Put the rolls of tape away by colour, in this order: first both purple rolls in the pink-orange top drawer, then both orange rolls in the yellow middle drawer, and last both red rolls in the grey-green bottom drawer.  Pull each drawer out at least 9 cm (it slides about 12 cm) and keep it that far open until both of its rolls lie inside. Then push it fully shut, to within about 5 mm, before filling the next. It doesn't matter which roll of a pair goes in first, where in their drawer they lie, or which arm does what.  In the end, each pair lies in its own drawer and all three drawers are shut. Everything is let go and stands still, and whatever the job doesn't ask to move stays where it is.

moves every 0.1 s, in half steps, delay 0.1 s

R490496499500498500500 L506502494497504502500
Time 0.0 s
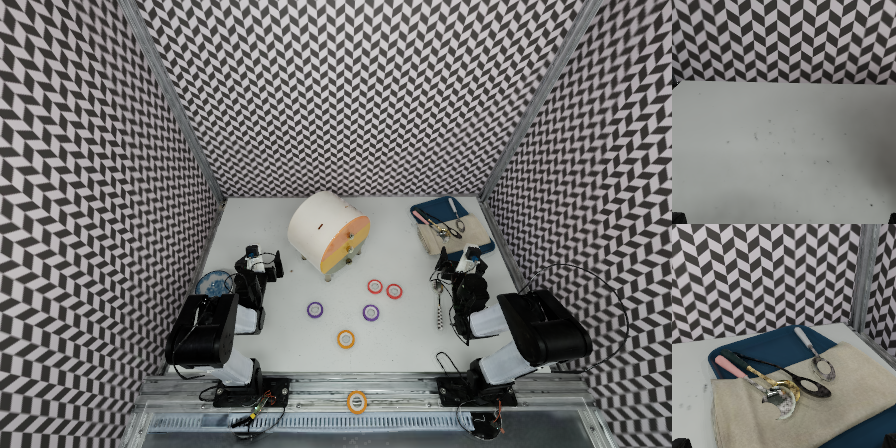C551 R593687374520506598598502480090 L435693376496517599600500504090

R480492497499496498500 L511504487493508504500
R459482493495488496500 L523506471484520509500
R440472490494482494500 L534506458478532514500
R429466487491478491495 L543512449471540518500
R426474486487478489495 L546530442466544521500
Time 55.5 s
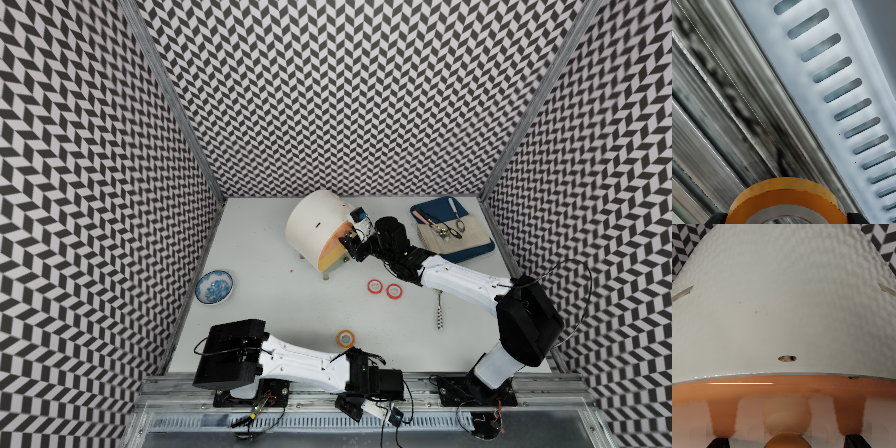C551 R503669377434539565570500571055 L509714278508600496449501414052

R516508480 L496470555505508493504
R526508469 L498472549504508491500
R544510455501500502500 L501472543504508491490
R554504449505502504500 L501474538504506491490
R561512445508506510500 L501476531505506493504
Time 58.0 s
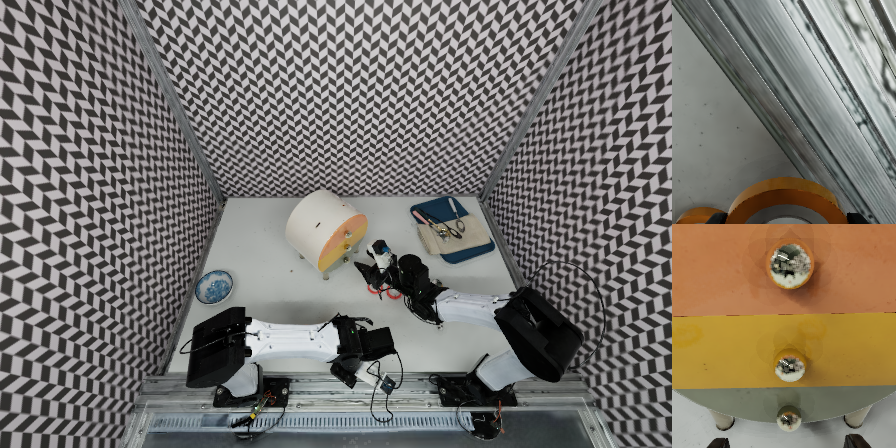C551 R514683365431526568570501571055 L508710293511599500444506417052

R500506500 L505486502500498496504
R500506500 L505486502
R500506500 L505486502499498494490
R500506500 L505486502
R500506500 L505486502499498494504
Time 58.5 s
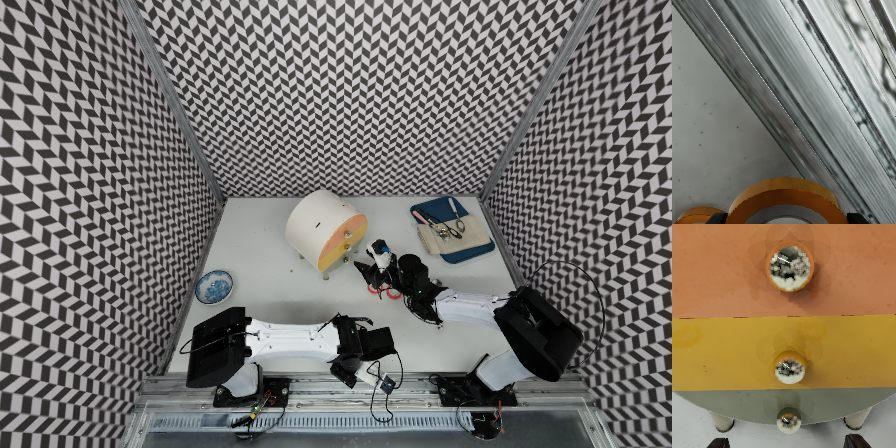C551 R514683365431526568570501571055 L507710293511599500444506417052

R500506500 L505486502
R500506500 L505486502
R500506500 L505488502500498496490
R500506500 L504492500
R500506500 L504496500499500498504
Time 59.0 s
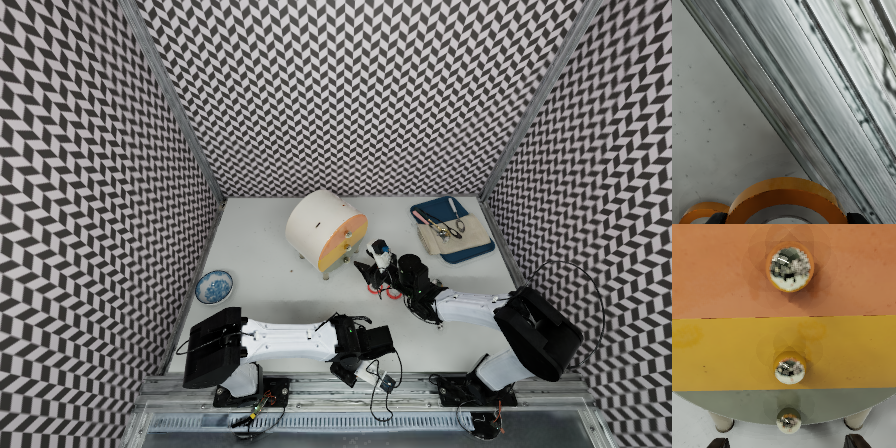C551 R514683365431526568570501571055 L508708293513599500445507417052

R499506498
R500504500
L502498499499500498490
hold
L502498499499500498504
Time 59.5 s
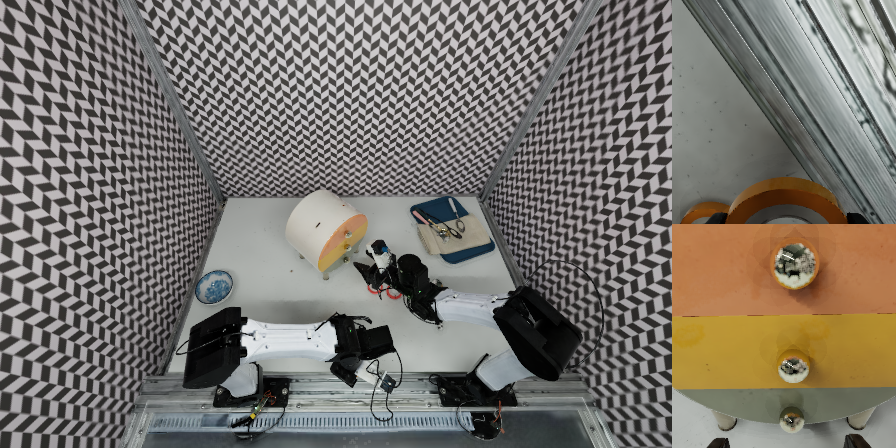C551 R514684365431526567570501572055 L508708293513599500445508417052

R503504501
hold
L502500499500500500490
hold
L502500499498500501504
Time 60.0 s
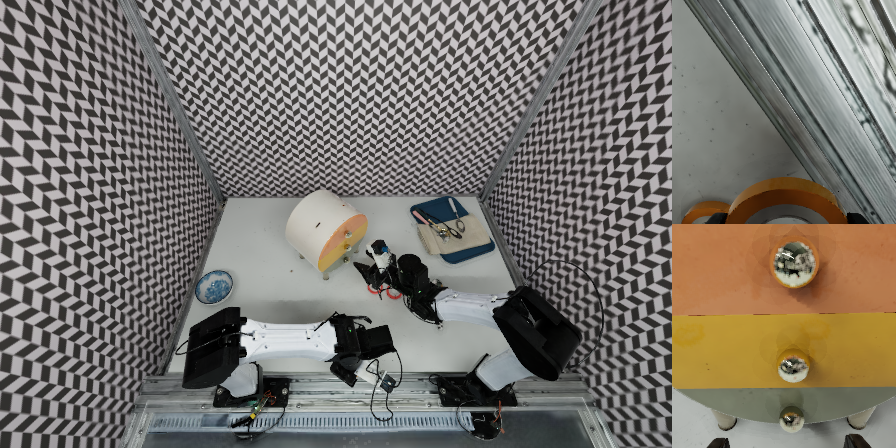C551 R514684365430526567570501572055 L508708293513599500445508417052

R493504508
R485506518
R468508536 L501500497498500501490
R457506551
R454504553 L501502497498500501504
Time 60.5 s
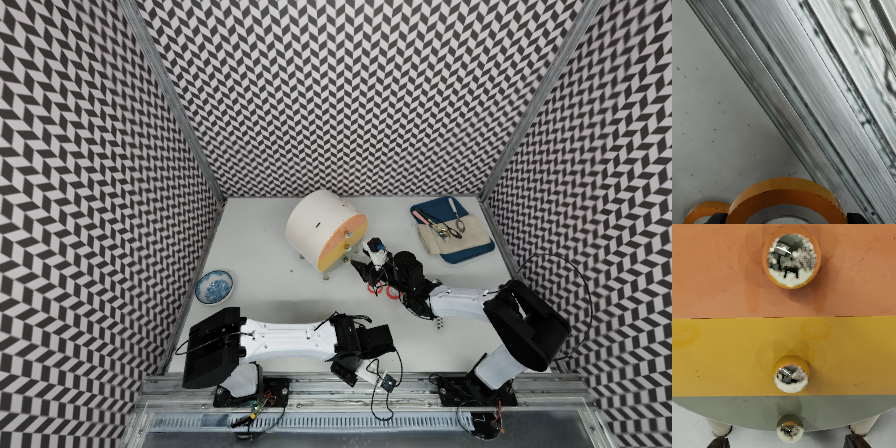C551 R510686370431527567570501572055 L508708293514599500445508417052

R457504547
R467502532
R474502524 L499502498500500500490
R482502512
R485504510 L499502498500500500504
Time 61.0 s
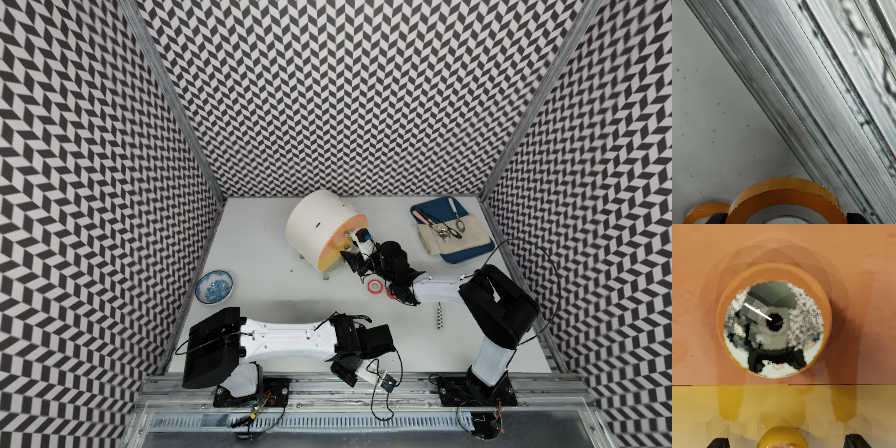C551 R503687377431526567570501572055 L508708293514599500445508417052

R491504505502502499460
R495502503502502499460
R496500500502502499474 L499502498500500500490
R498500501502502499487
R498498501502502499487 L500502500501500502504
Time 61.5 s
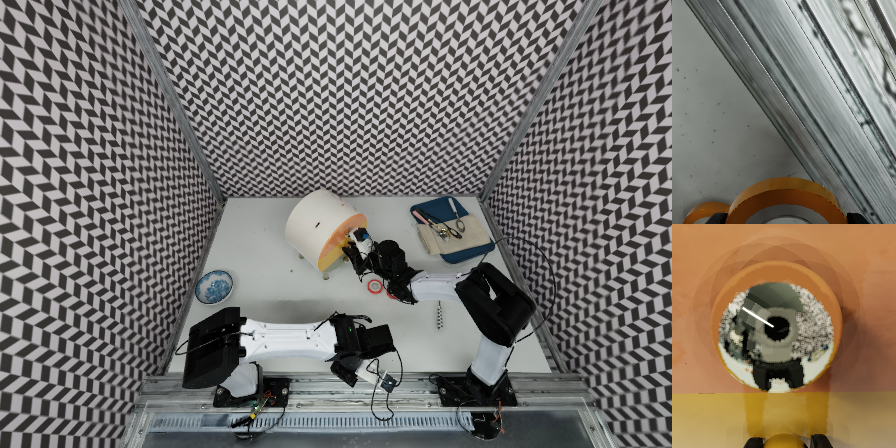C551 R503687378430526567569501572024 L508708293514599500445508417052

R498500501502502499487
R508500493 L500494509500502500500
R518500483 L500486516502502499490
R539502462 L501464534501508493490
R556502441 L502442549501512486504
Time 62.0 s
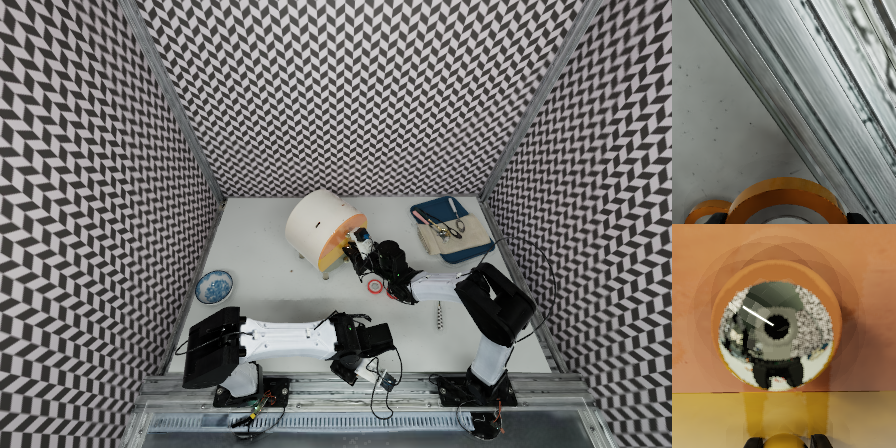C551 R504687377430526567569501572024 L508707295514599500445508417052

R546502451 L504448539500510488500
R543502453 L502444536500516484500
R544502452 L497444536497520483490
R544502452 L494450531498518485490
R550502449 L496438539501518481504
